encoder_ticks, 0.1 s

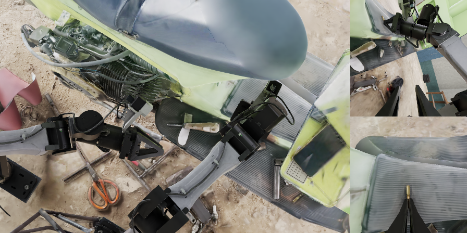R joints -17 111 92 -35 -11 -15, 497 -323 340, 61 3 -79, 3 -100 -2, 5. L joints -46 83 48 24 25 -63, 259 -161 427, 30 -93 -20, -30 -29 91, 32. Camera 144 -279 1593, 17 10 -98, 51 -86 0
1855,3309,3100,1648,1919,1881,5,1523,2997,2596,2315,2338,1327,32

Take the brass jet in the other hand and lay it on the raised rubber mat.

1863,3332,3116,1675,1938,1895,0,1526,3000,2593,2312,2345,1329,32
